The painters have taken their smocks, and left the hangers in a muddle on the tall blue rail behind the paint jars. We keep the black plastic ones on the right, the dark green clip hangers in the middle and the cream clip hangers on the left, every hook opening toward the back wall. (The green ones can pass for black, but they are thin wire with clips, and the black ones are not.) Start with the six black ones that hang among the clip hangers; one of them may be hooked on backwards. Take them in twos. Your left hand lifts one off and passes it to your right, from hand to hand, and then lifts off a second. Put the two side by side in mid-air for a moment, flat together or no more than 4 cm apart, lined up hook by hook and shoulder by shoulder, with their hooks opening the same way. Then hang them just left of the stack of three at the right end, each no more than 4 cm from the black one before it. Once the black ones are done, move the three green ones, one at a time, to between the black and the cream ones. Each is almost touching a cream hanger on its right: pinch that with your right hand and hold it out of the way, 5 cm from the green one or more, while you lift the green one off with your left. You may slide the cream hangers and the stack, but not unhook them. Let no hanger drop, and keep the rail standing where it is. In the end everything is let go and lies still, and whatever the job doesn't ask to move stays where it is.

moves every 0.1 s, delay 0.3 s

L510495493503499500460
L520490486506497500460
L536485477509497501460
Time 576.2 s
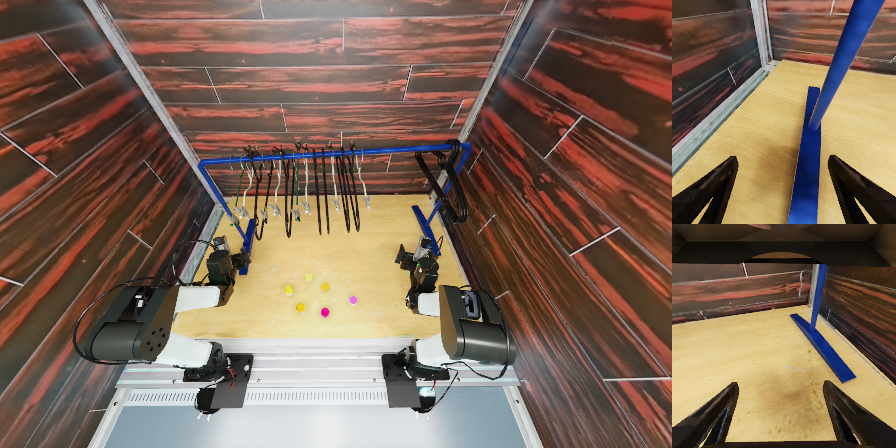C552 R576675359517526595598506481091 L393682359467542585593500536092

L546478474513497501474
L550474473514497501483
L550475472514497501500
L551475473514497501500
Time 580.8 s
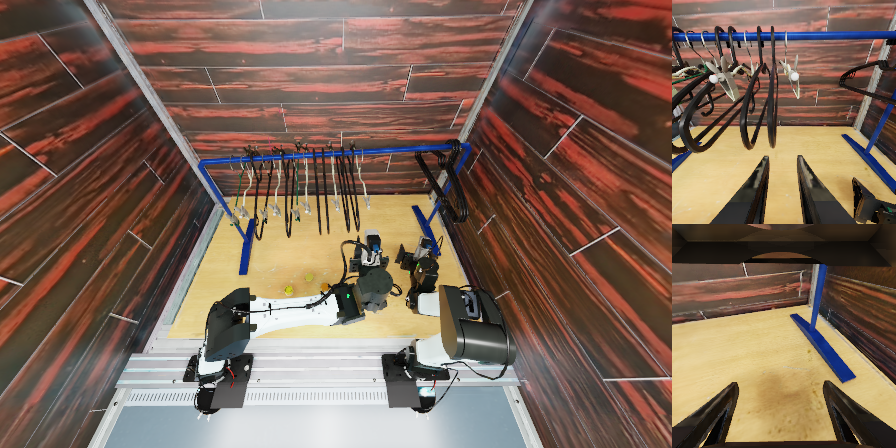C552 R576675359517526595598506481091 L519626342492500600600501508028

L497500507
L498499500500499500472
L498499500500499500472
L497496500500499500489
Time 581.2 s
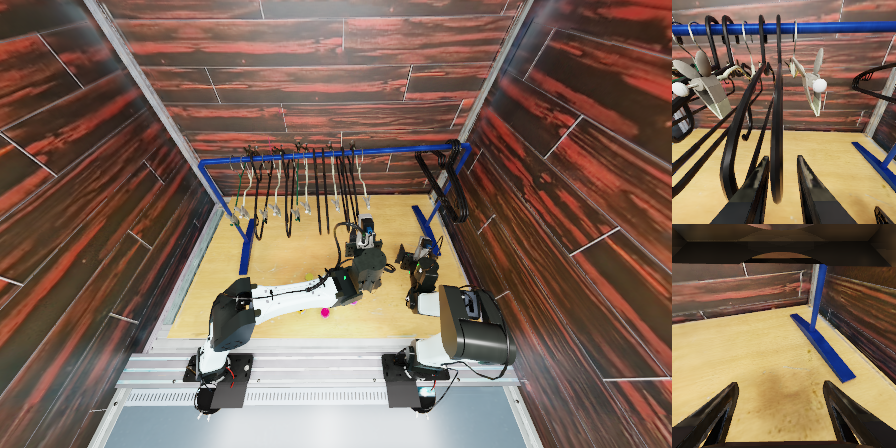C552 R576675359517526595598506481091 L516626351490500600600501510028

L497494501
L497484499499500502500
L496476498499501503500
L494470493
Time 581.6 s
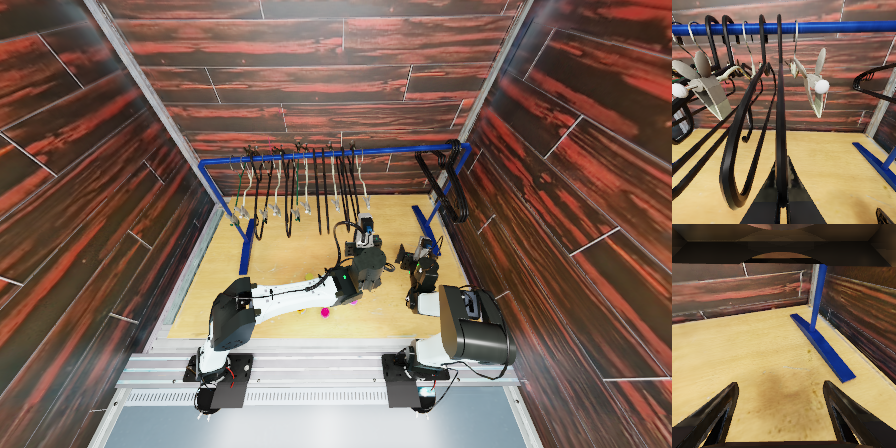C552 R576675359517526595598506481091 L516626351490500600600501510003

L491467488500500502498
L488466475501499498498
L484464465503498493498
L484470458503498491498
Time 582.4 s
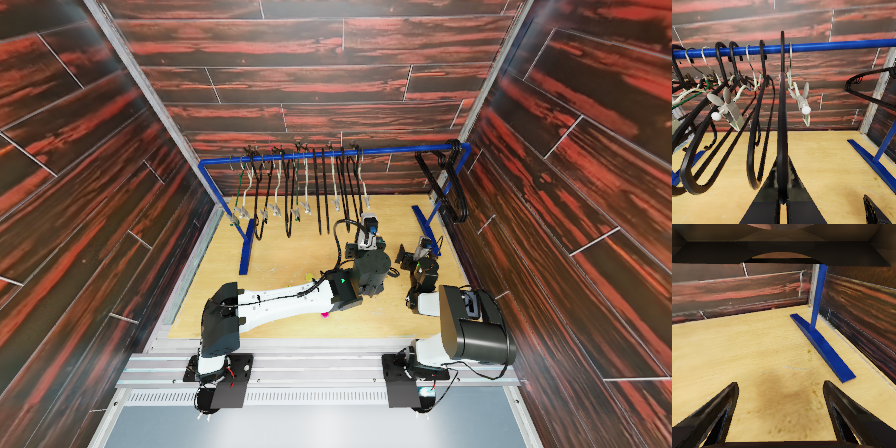C552 R576675359517526595598506481091 L516618344493500600600503507004

R497501499499500501500 L501578478
R488502495496500507460 L502595479497498506497
R478503491493500512460 L503612480495497511497
R465493486493499518473 L501627481494496522497
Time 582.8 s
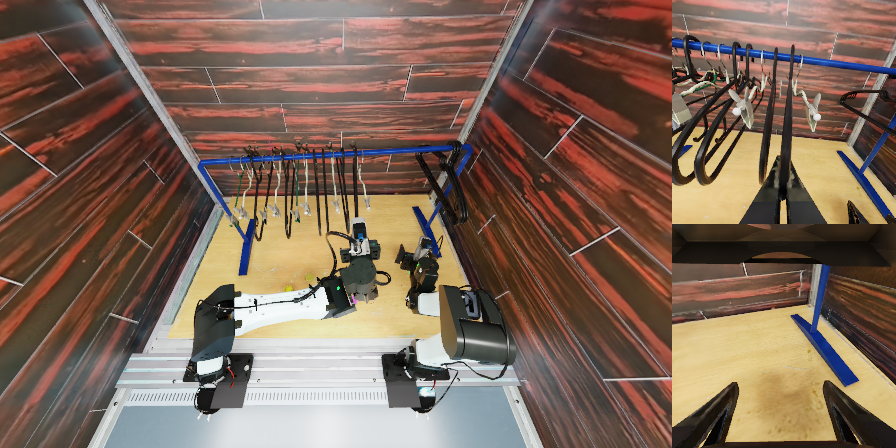C552 R576675359517526595598506481091 L514619341495495600599484504004

R457487483493499521494 L497638482493496533497
R452481482494499523500 L487634481492497554497
R450477484495499524500 L479630478492498572497
R450472486496499524500 L472629476490496585497
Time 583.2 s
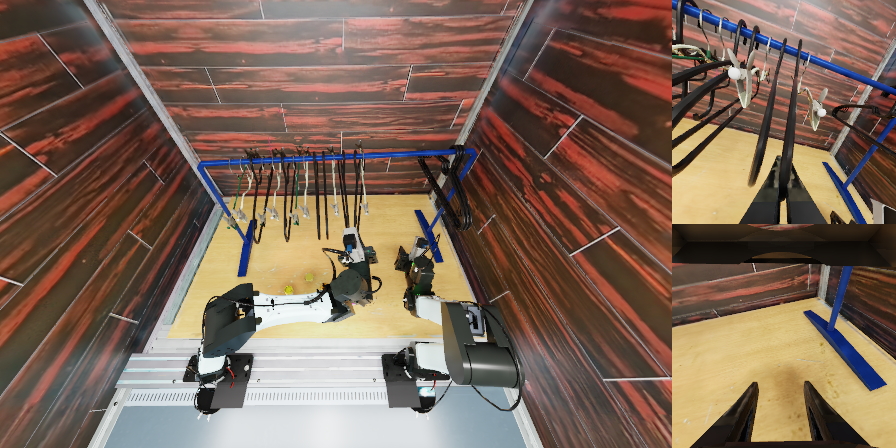C552 R565672356508531595597518485046 L514626343500485599595468495004

R450469488498499523500 L471630476488496591497
R448471491497498522500 L468629477487494594497
R447472495497498522500 L462628479487493595497
R446472499497497520500 L457626481487492593497
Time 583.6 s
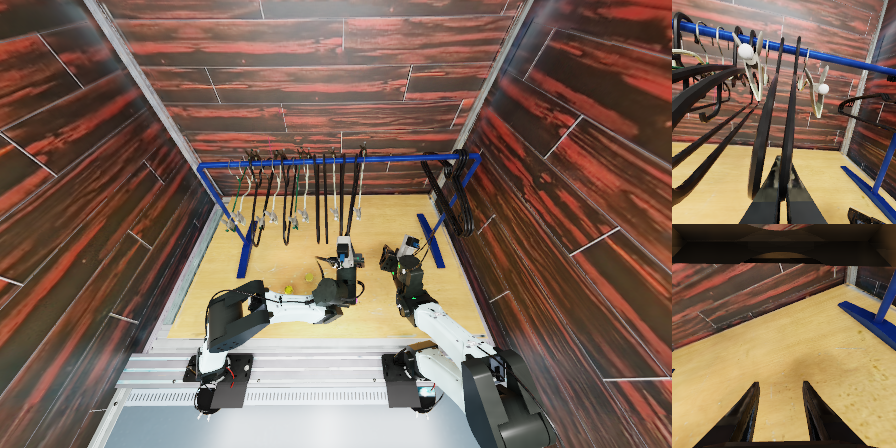C552 R545662351493532594592539493046 L506631343508473596600496491004

R446470501498496520500 L454625484486490592497
R500500500500500500500 L500500500500500500497
R500500500500500500500 L500500500500500500497
R507503500 L518506503497500495497
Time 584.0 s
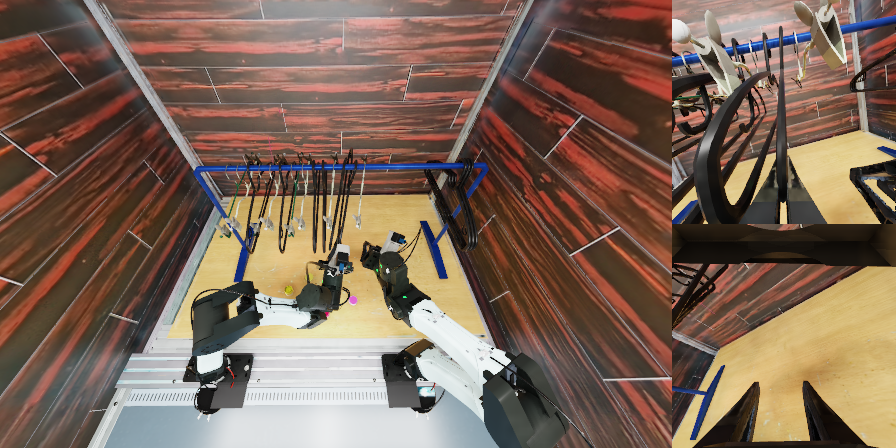C552 R525653349478531592582557500046 L502633341515471595597524492004

R492493499 L509509501
R494492501 L501506501
R497492502 L499506501
R497491502 L499506501
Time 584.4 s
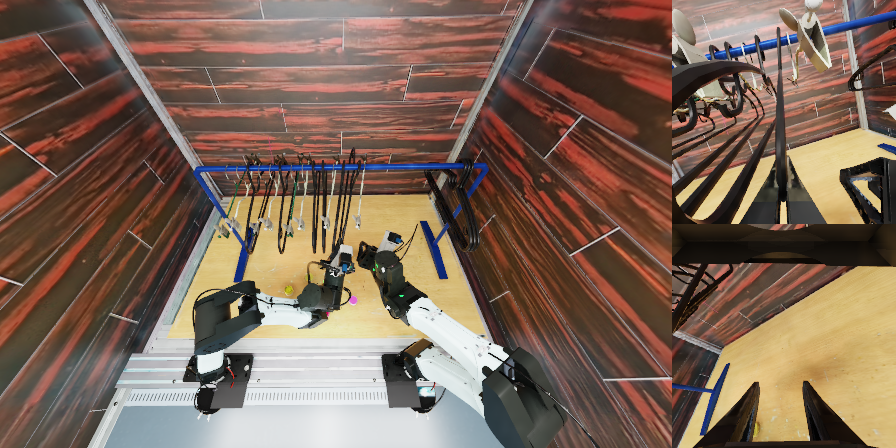C552 R526655349479533592583556499046 L503632341515471595597525492004

R497491502 L499506501
R497492502 L499506501
R497493501 L499506501
R498495501 L499505501
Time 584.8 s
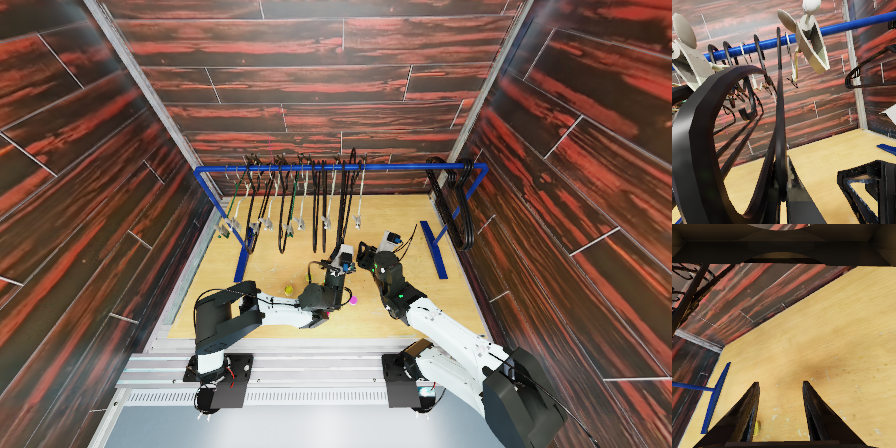C552 R526655349479533592583556499046 L503632341515471595597525492004

R499497501 L499505501
R500498501 L500505501
L500505500
L500505500
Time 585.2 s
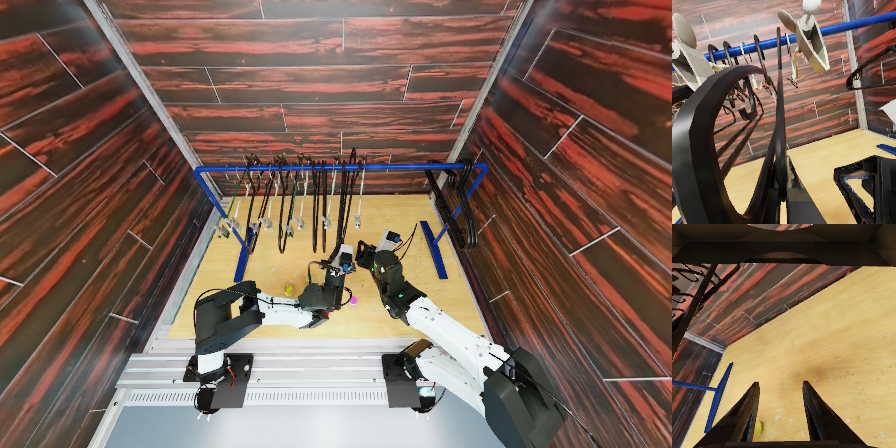C552 R525653349478532592582557500046 L503632341515471595597525492004

L500505501
R512503501503499497493 L505507498496499496498
R522506502505498494493 L511509495493498490498
R540517504506498490500 L513504492491498487498
R552528503506499487500 L512500491490497487498
R558529503507499485500 L508499490488496491498
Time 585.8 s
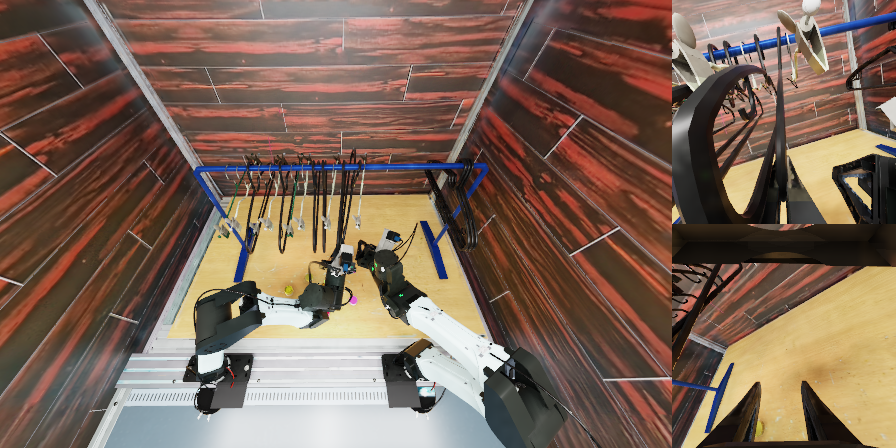C552 R527653350478530593583556501040 L505632340514472595597521491004

R558524503509499485500 L505499488486495495498
R557519504511499484500 L501498487485494498498
R558517504512499484500 L498498485484493501498
R560513506512499482500 L497495486486494500498
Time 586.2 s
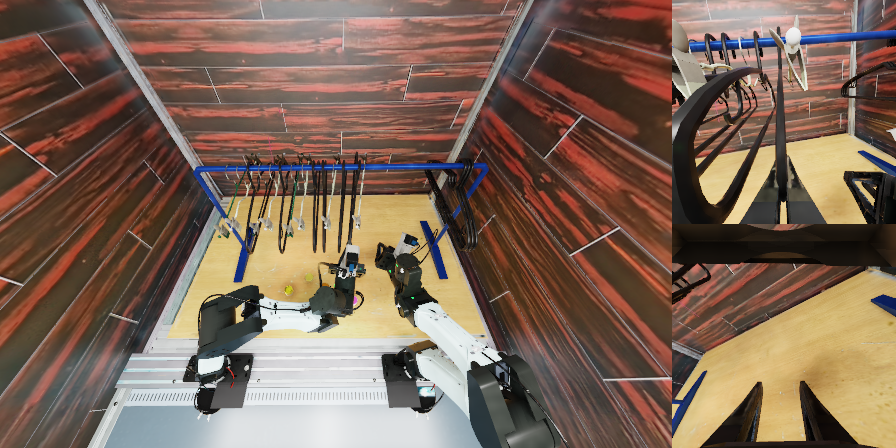C552 R549663352490529595589545496040 L510631336511479597599508490004

R562509509512500480500 L496493486487494500498
R562507510509501477500 L495495492493496500498
R562507511506501476500 L495496497498498499498
R560496515505501475500 L495500500500499500518
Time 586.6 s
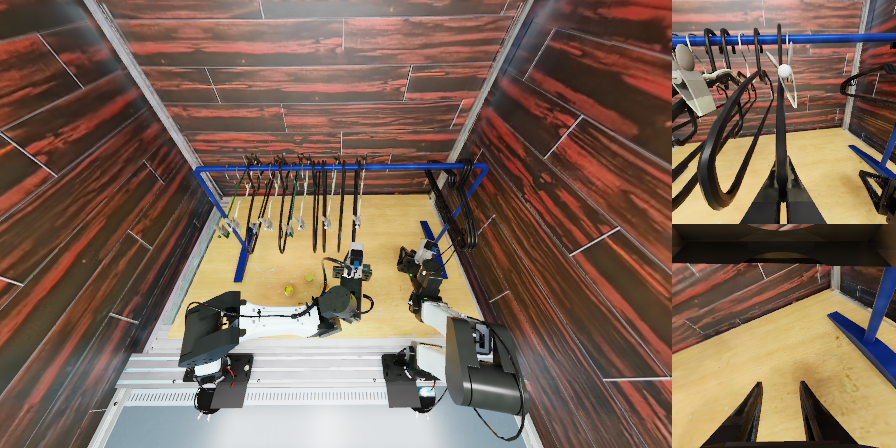C552 R573673355502527596594533489040 L512627332508492599600504492004

R558490518503502475500 L496500500500499500518
R544486515503501480500 L496500498500499500514
R534488512502501485500 L498495496501501497500
R516496504500500493500 L495493484502500495500
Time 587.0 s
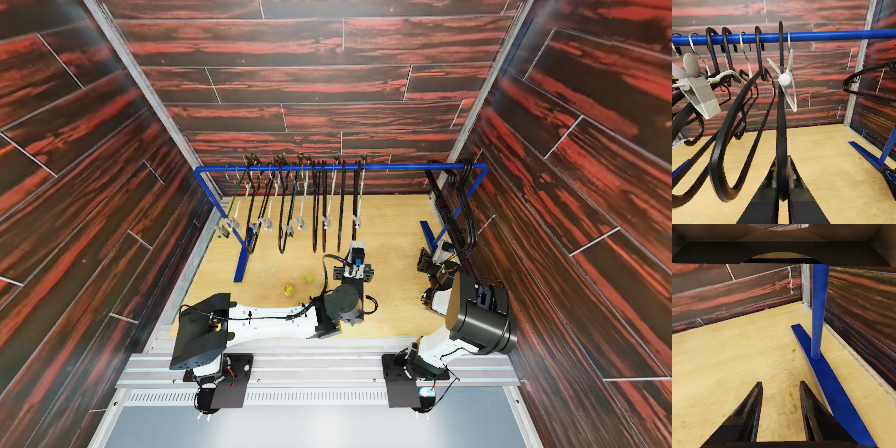C552 R595676360514524596598513483040 L511627331505495600600507496020

R503501499500499498500 L491492473502499494500
R496505497 L490494462501500491500
R496506496 L489494457501501488500
R497506496 L485517468497505489520
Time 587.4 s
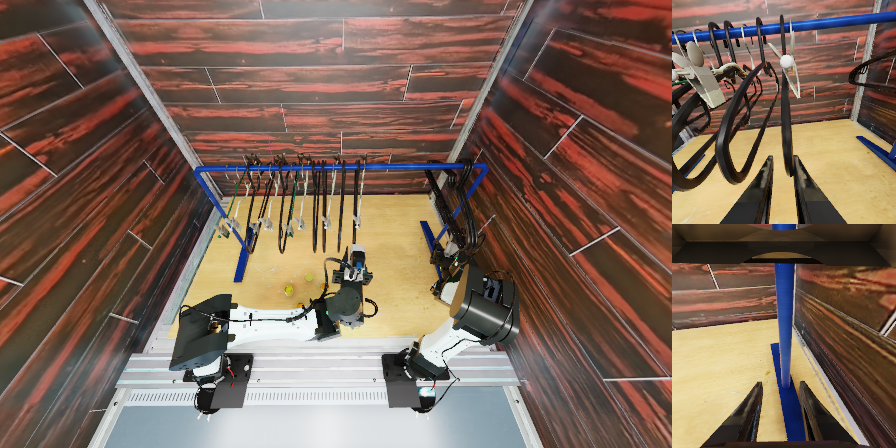C552 R604671363518519597598502481040 L510630327503496600599510498020

R498506495 L481538481493509491520
R497506495 L470549495489509491512
R497507495 L466548502486509488500
R497506496 L467544503485510485500
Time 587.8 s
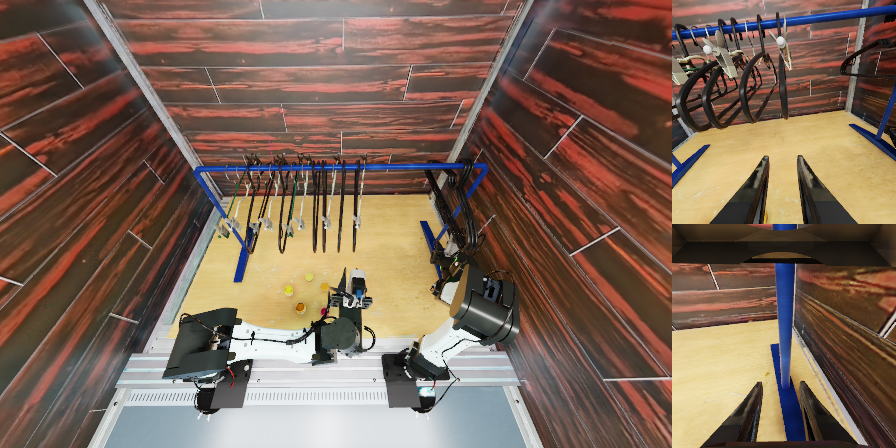C552 R604671364518518597598501481040 L508640314507500600599513493039

R497506497 L469544504485511484500
R499504498 L468539507486511485500
R500503498 L468532510487511484500
R501502499 L462516519490510486500
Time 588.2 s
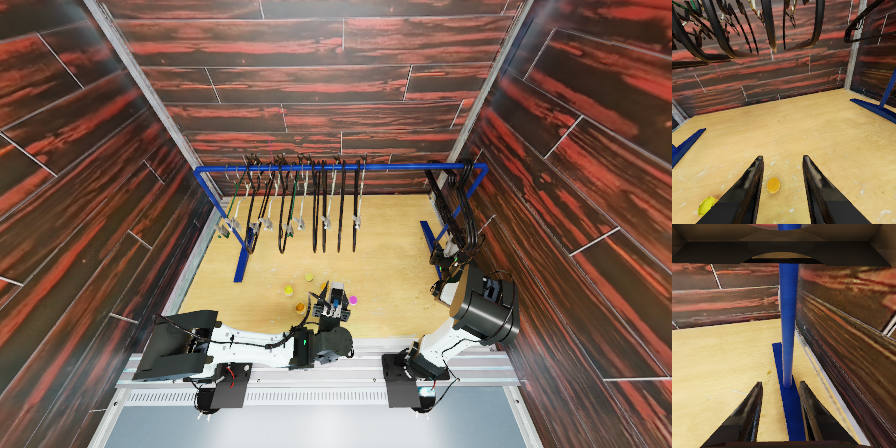C552 R603672363517519597598502483040 L495659314513512598598512485040

L458503526493509487500
L455492532496508488500
L456487534498508490500
L458485534499509490500
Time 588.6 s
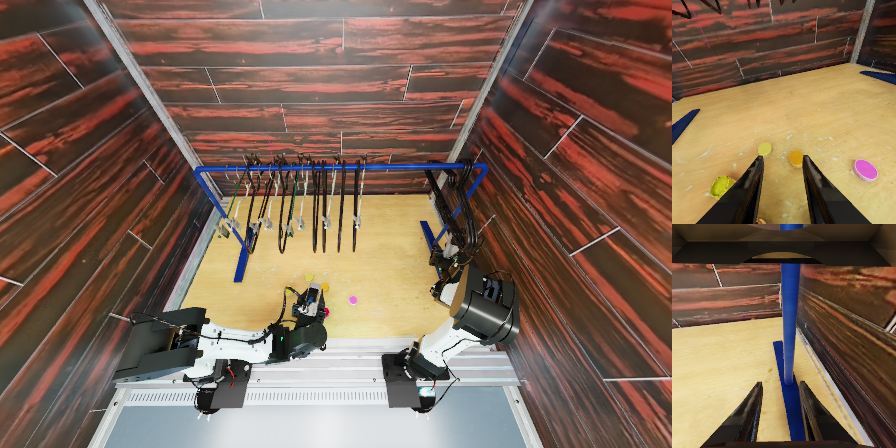C552 R603672363517519597598502483040 L477674319517525595597512480040

L459486533500510491500
L459484533502510490500
L459482534504510491500
L457476535509508491500
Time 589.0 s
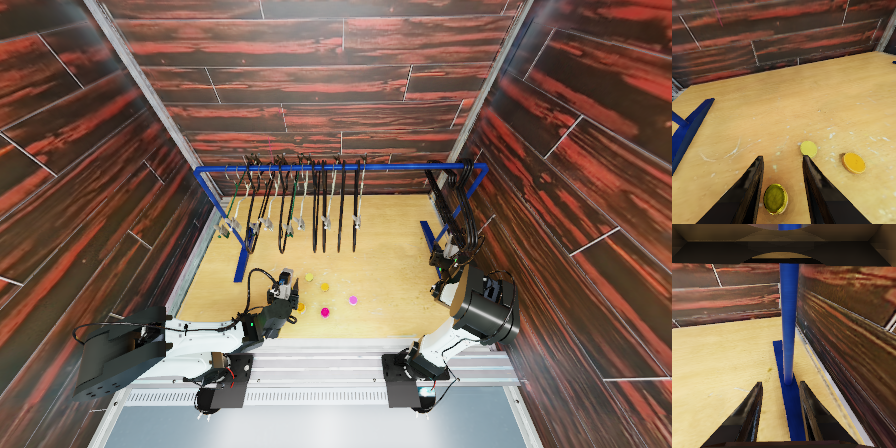C552 R603673363517520597598502483040 L454677330513533594598510483040

L457470537514507491500
L455464537518506492500
L453459539521505494500
L451462536521503496500
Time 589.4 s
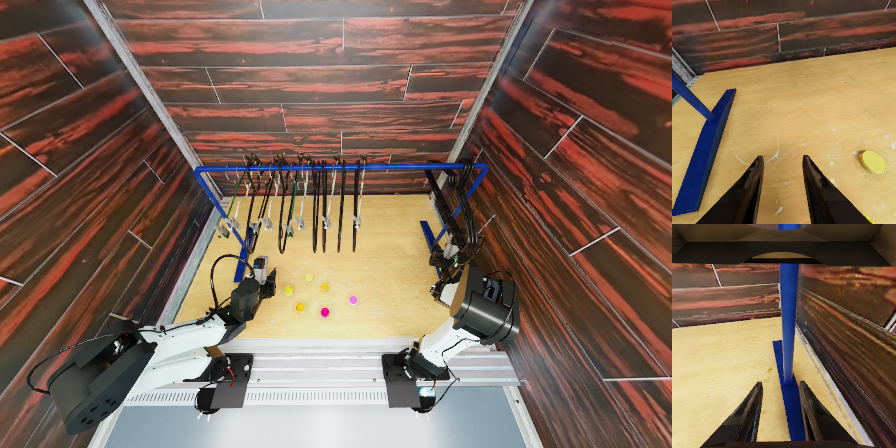C552 R603673363517520597598502483040 L434679340508537592599506488040

L450463536521502498500
L458463533520501499500
L464461531519501500500
L484461521518502501500
